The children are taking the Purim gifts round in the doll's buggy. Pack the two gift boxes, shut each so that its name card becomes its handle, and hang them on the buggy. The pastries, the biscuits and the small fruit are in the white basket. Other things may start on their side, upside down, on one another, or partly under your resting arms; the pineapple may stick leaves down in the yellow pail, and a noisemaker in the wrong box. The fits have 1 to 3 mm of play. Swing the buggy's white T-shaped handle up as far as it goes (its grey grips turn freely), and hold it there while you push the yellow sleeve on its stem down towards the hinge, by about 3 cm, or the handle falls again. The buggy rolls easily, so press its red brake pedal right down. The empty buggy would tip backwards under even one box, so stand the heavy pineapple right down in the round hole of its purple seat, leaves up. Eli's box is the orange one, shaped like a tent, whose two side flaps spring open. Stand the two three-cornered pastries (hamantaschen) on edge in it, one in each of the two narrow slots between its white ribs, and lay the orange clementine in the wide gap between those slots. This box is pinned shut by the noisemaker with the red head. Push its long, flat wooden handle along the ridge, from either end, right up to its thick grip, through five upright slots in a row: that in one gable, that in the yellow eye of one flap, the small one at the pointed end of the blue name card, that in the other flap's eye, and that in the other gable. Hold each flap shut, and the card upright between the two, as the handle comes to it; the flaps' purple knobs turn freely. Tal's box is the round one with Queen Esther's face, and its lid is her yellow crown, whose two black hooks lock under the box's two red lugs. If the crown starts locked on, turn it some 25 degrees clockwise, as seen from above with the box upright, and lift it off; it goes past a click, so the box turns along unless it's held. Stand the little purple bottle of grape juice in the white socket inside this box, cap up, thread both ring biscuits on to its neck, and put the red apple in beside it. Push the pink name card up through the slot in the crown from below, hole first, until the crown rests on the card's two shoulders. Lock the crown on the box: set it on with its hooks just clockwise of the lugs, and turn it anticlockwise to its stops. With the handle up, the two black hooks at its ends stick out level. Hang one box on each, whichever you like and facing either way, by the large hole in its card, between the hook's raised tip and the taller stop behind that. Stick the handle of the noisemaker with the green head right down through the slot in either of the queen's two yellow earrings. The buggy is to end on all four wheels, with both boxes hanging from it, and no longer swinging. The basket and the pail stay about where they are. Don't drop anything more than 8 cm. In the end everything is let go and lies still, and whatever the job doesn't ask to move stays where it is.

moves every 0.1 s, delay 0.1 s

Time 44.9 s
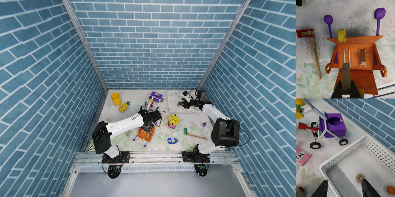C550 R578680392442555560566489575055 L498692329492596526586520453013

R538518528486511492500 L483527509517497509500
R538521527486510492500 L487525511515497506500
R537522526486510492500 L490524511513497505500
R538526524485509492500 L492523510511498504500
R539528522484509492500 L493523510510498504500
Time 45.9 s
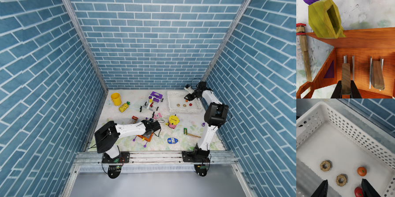C550 R602693417467580550579494561055 L495710329485591538585531458013

R529532505485504494500 L489501506506500506500
R525527502487503495500 L488501505506500506500
R521524500488503496500 L489501505505500506500
R518522498489502497500 L493500504504500504500
R516520497491502498500 L496499503503500503500
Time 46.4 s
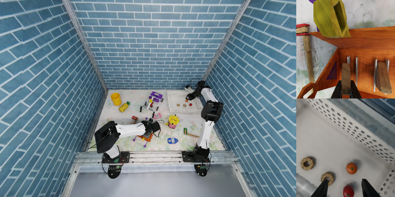C550 R610701422475588541581496558055 L493710330482589541584535460013

R515519496492502498500 L498499502
R514517496492502498500 L498500500
R514516498493501498500
R514517499493501499500
R513518497493501499500
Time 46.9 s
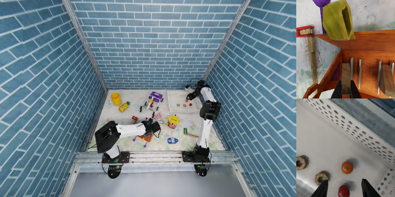C550 R612704423478590538582496557055 L493710331480588543584538460013

R511517495493501500500
R509515493494501500500
R508512493495501500500
R508511494496500500500
R508511495496500500500
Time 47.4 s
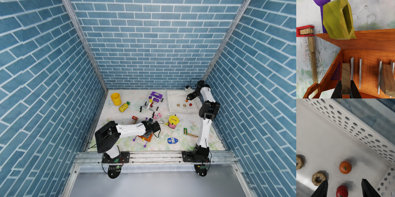C550 R614705423479591535582497557055 L493710330480588543583538460013

R507511495497500500500
R506510496497501500500
R504507497
R501506497
R499505498
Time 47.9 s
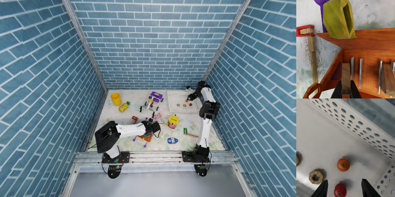C550 R616707422480592533583498556055 L492710330480588543583538460013

hold
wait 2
L503502499
L505504498
L505504498
R500498501 L507505497
